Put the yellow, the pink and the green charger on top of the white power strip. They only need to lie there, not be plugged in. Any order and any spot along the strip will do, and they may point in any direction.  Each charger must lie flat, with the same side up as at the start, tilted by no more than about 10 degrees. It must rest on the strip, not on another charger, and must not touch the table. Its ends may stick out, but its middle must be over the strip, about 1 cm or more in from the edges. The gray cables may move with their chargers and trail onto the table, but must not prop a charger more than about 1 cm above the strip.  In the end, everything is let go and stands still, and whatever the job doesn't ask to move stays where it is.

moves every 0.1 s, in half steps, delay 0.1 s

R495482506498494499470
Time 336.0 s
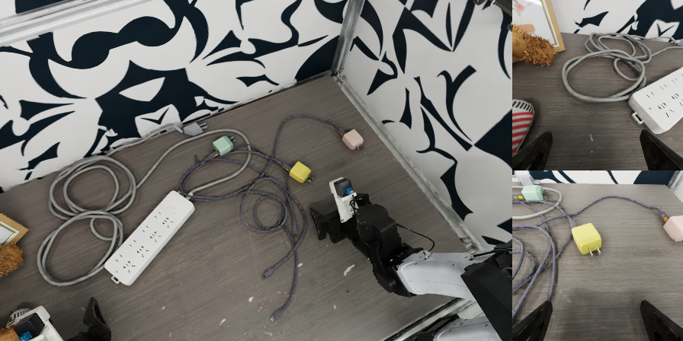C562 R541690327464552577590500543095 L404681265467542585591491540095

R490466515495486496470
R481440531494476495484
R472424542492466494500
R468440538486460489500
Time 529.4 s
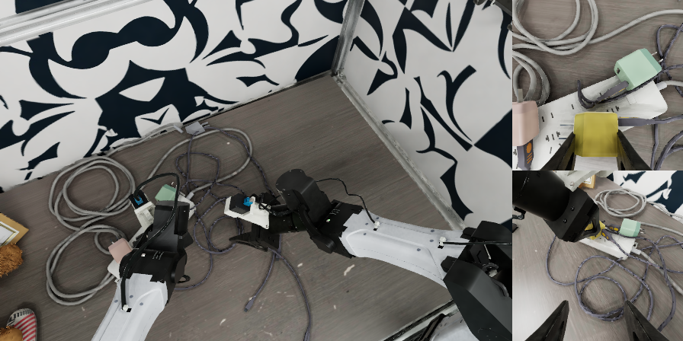C562 R485673305415552506508502600060 L443682306464578550583502556042

L496512499498496503490
L496512499498496503490
L497512500498496503490
L496512499498496503490
L497512500498496503490
L496512499498496503490
L496512499498496503490
L497512500498496503490
L497512500498496503490
L497512500498496503490
L496512499498496503490
L496512499498496503490
L497510500
L497510500
L497510500
L497508500
L497508500
L498508499
R504502508500508497470 L498508499
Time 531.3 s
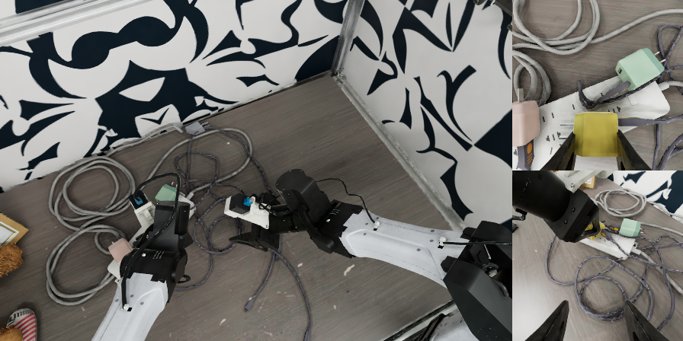C562 R485673305415552506508502600060 L443682306463578550582502557042

R506504518498518496470 L498508499
R511506531496530492484 L497508500
R514506541494540488500 L497508500
R515506545493544487500 L500508500
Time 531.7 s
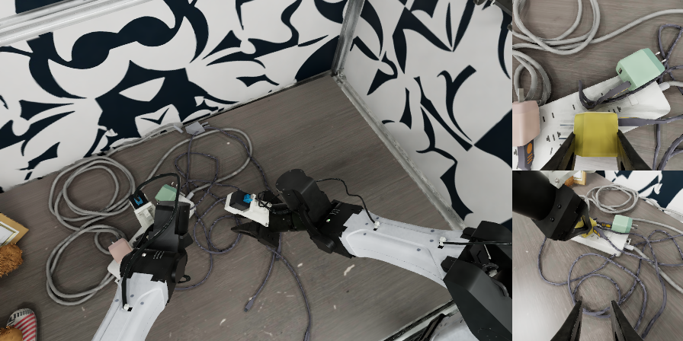C562 R486674308417554512516502599030 L443682306463578550582502557042

R516506548491548485500 L500506500
R515506545490548484500 L500504500
R518508545491550483500 L499506502
R519514543489550481500 L499506502
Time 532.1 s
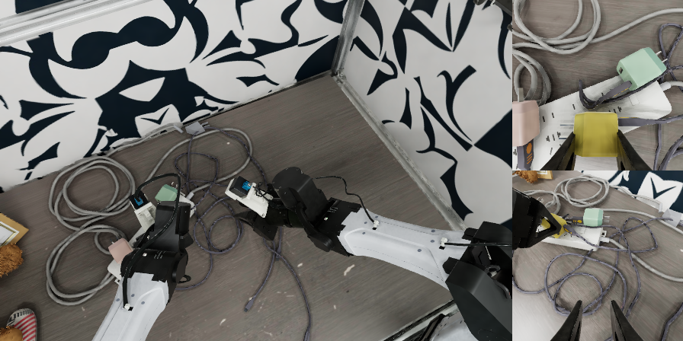C562 R488674316425559529537502593030 L443683306463578550582503557042

R522522543488552480500 L499506502
R524530541486552479500 L500504500
R523532539486552479500 L500504500
R519542538488546483500
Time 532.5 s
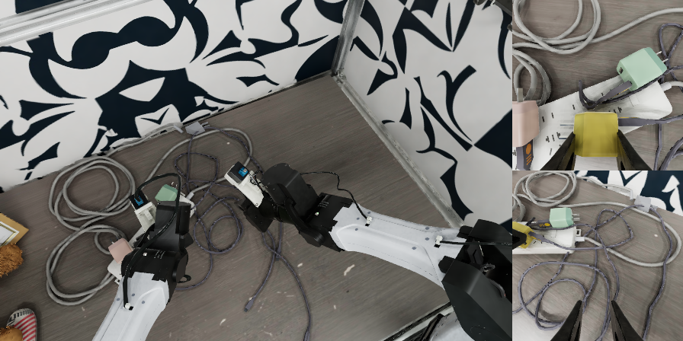C562 R489675322438566542557502582030 L443683306462578550582503557042

R514548537491538485500
R513544525491528488500
R506540518495518491500
R502528514498510496500
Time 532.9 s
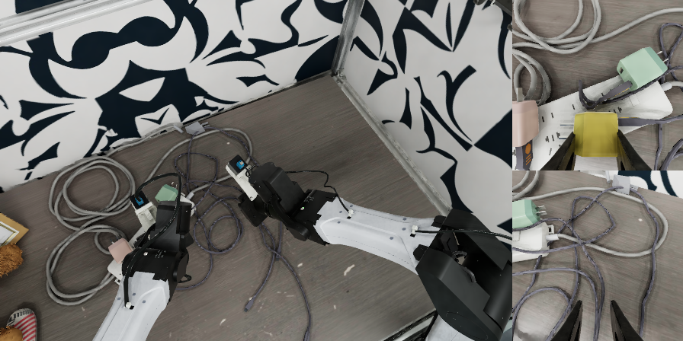C562 R490681328450571549570500571030 L443683306462578549582503558042

R495526513498506499500
R493524512
R493514512
R493506512
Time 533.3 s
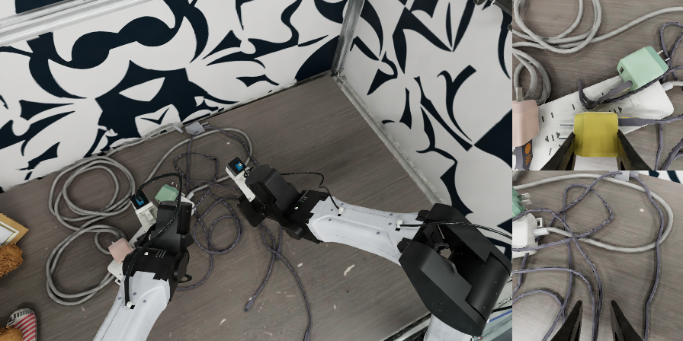C562 R490686329453574548571500570030 L443683306462578549581503558042

R490504513
R490508513
R490514513
R494510511
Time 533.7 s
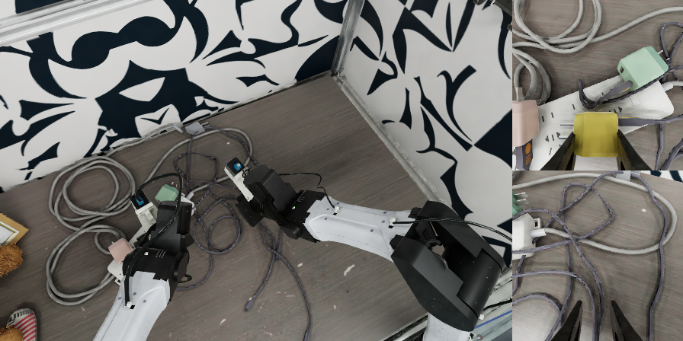C562 R489688330452573549571500570030 L443683306462578549581504558042

R495504509
R495496509
R495494506
R495496506
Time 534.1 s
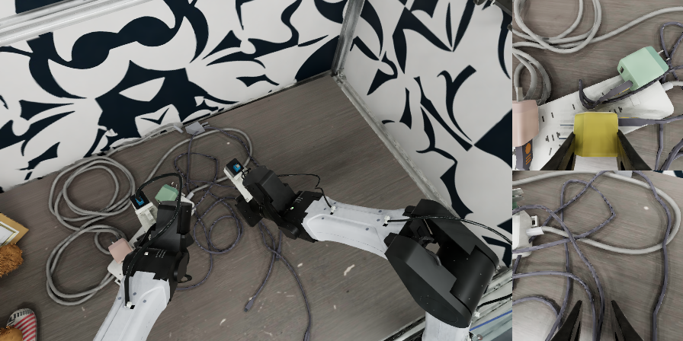C562 R488689330452573549571500570030 L443683306462578549581504558042

R498498506
R498498506
R498498506
R498498506
R498498506
R498498506
R498500503
hold
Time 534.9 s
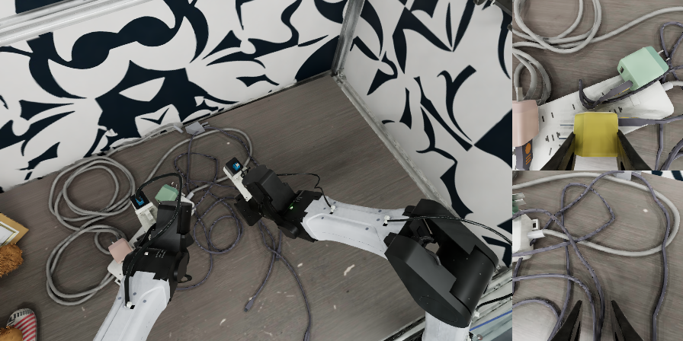C562 R488689330452573549572500570030 L443683306462578549581504558042

hold
hold
hold
R502500501501500498469
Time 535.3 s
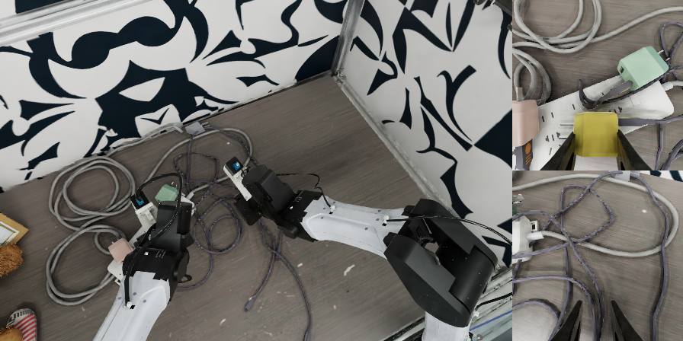C562 R488689331452572550572501569030 L443683306462578549581504558042

R502502501501500498469
R502500501501500498488
hold
hold
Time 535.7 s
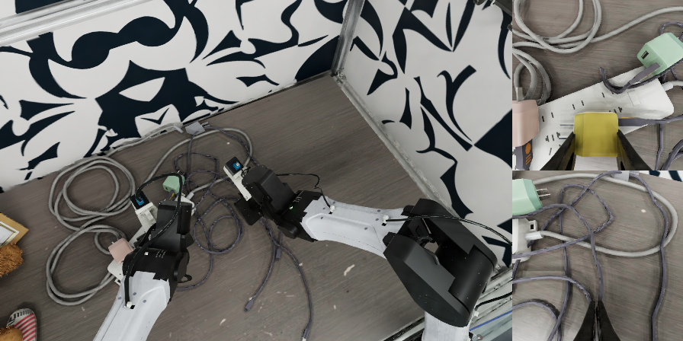C562 R488689331452572550573500569004 L443683306462578549581504558042

hold
hold
hold
R503500490
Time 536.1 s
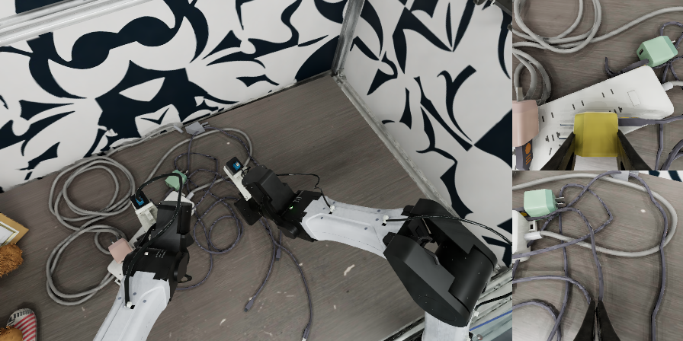C562 R488689331453572550573500569004 L443683306462578549581504558042

R504500478
R511502460
R517502442
R514494450
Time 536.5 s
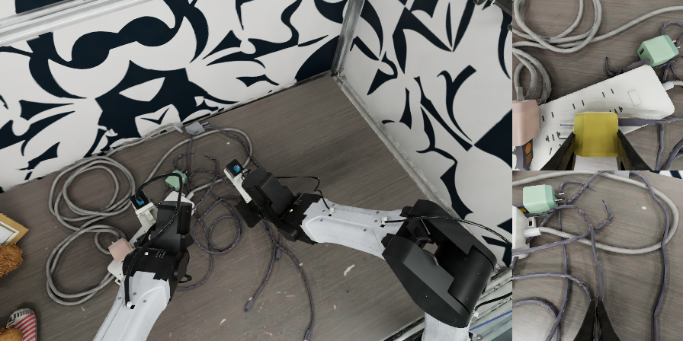C562 R489690329453572551573499569004 L443684306462579548581504558042

R515492448 L499496504
R515496451 L499496504
R518498448 L499496504
R515498456 L501496506
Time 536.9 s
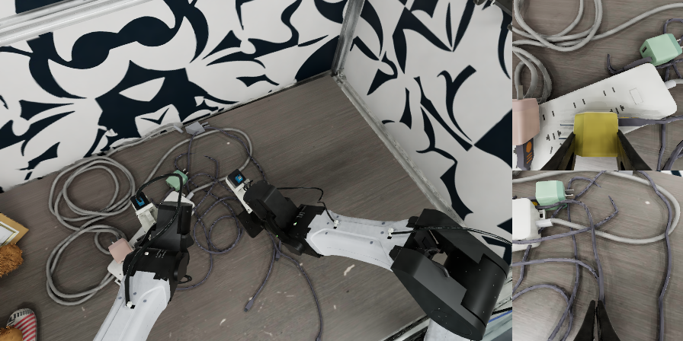C562 R489689324452571552573499569004 L443684306462579548581504558042

R516500460 L501496506
R517502462 L501496506
R518504461 L502496504
R519504459494498498497 L502496504
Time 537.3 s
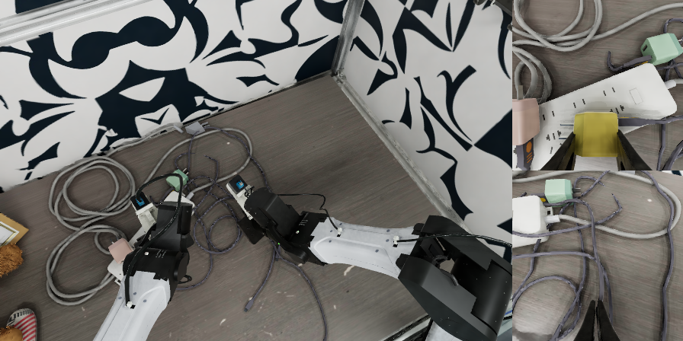C562 R490689321452570552573499569004 L443684306462579548582504558042

R519506459494498498497 L502496504
R519506459495498496497 L499496504
R518506464494500495497 L501496506
R518508468494500495497 L501496506
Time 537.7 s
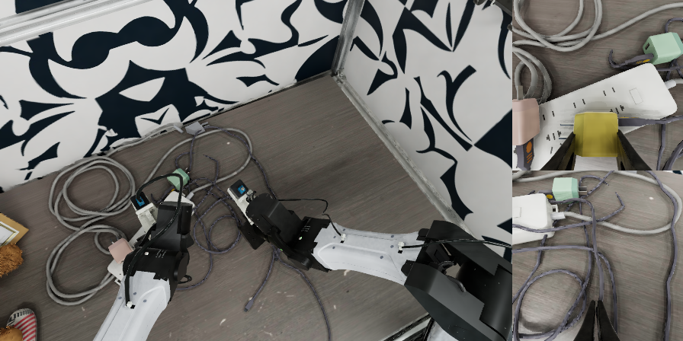C562 R490688318451570552573499569004 L443684306462579548582505558042

R518508474494498495497 L502496504
R517508475494498495497 L501496506
R517508475494498495497 L501496506
R517508475494498495497 L501496506
R519508476494498495497 L501496506
R519508476494498495497 L502496504
R519508476494498495497 L502496504
R517508475494498495497 L502496504
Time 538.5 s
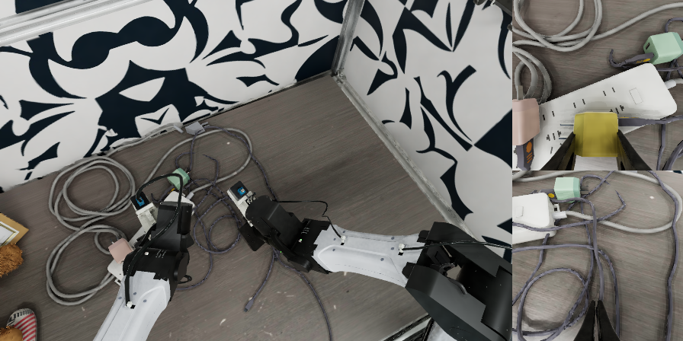C562 R490688317451570552573500568004 L443684306462579548582505558042

R519508476494498495497 L499496504
R514508478494498495497 L499498504
R514508483494498495497 L499496504
R512508481494498495497 L502498504
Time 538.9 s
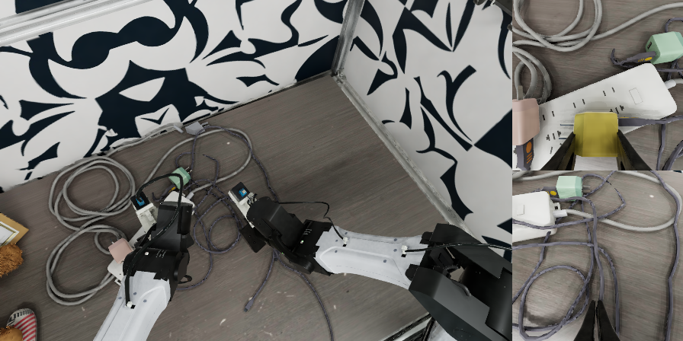C562 R491688316451570552573500568004 L443684306462579548582505558042

R512508481494498495497 L502496504
R514508483494498495497 L502496504
R512508481495498496497 L500498503
R514508483494498495497 L502496504
R512508484494498495497 L499496504
R511508483495498496497 L500498503
R511508483495498496497 L499496504
R512508484495498496497 L502496504
R512508484495498496497 L502496504
R511508483495498496497 L502496504
R511508483495498496497 L499498504
R510506485495498496497 L499496504
R510506485495498496497 L500496503
R506504492495498496527 L502496504
R501502498495498496527 L502498504
R506476492495498496519 L500498503
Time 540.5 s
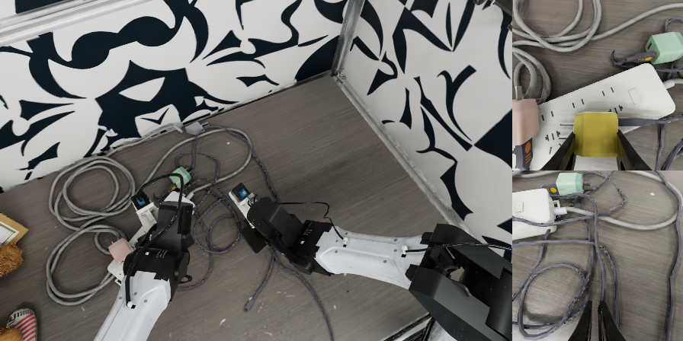C562 R491689316452571552573499569020 L443683306462579549582504557042

R509446489
R505444491 L500502497
R498430486502492507500 L501502496
R495436481502484507500 L501502496
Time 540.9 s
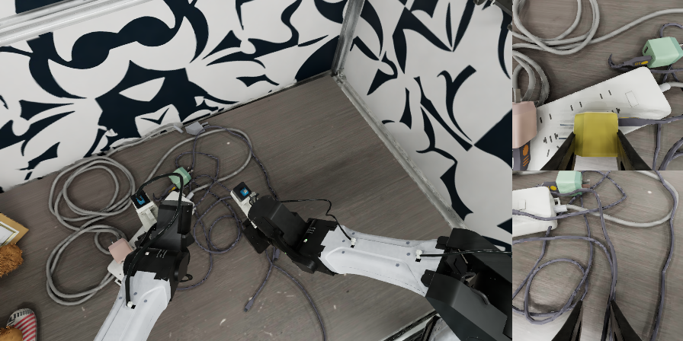C562 R493683315453572551573499569029 L443683307462578550582503558042

R496452479501484506500 L501502496
R493462479504472508500 L499502494
R492474481506462512500 L499502494
R492480478506452515500 L499502494
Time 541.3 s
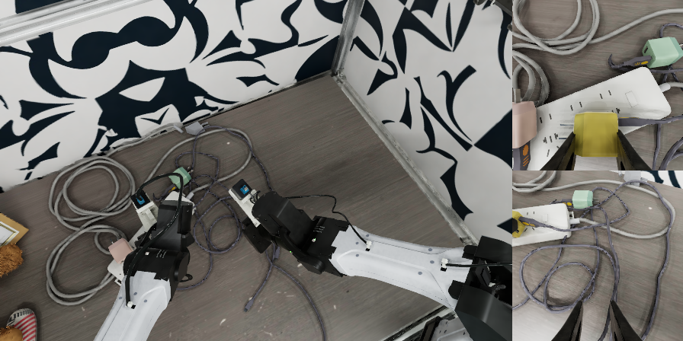C562 R492678312445570546565501576029 L443683307462578550582503558042

R489478481509448517500 L499502494
R479468481511446521500 L499498494
R474464477513444525500 L499494494498496499490
R474462475513442525500 L497490498498494499490
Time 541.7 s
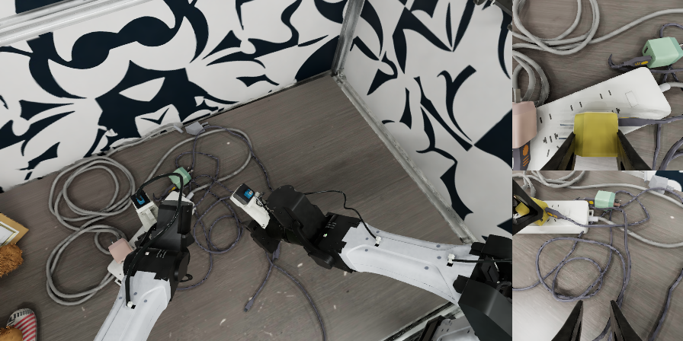C562 R491678311433566534548504588029 L443683307462578550582503558042

R477466474513444525500 L496490499498492499490
R480470477511454521500 L495494496498494499490
R481478475511456519500 L494504495496494499490
R484486472509454517500 L491512495494494501490
